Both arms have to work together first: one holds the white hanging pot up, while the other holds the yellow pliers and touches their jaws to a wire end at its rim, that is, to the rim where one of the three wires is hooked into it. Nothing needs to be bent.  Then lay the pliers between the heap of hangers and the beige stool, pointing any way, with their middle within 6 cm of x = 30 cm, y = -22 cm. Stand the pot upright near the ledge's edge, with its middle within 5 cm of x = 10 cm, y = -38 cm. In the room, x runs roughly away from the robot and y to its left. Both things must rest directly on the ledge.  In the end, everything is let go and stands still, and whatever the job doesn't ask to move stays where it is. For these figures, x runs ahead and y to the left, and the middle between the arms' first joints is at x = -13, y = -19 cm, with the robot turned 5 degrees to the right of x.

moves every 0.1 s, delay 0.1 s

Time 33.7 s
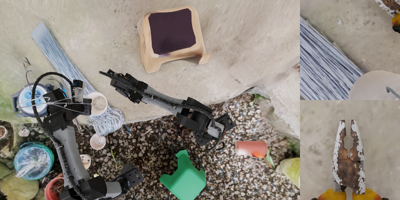C588 R467739282459587528557501582057 L435713259519592535598483490009

R504520498499499498528
R504520498499499497524
R508523496498500496500
R509523495497500495500
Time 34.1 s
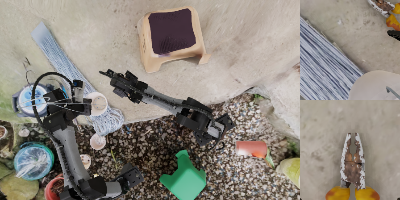C588 R465738282456585529557501582083 L435713259519592535598483490009

R509522495497500495500
R510502494498500496500
R513486493498500496500
R516474492498500497500
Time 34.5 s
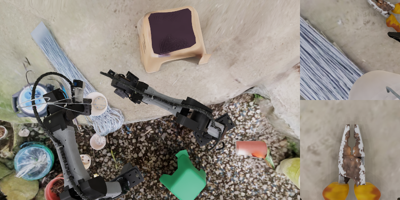C588 R467741282458586528557501582083 L435713259519592535598483490009

R522461492499503498500
R526451492500505500500
R530450492500506500500
R525465494499506500500
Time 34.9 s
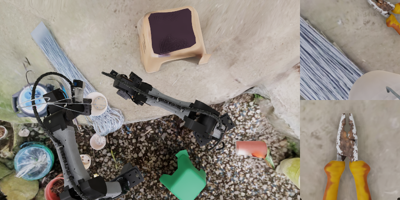C588 R473729279460587529559501581083 L435713259519592535598483490009

R527471494499506499500
R530473493498507498500
R536467492498508498500
R527469495499507499500
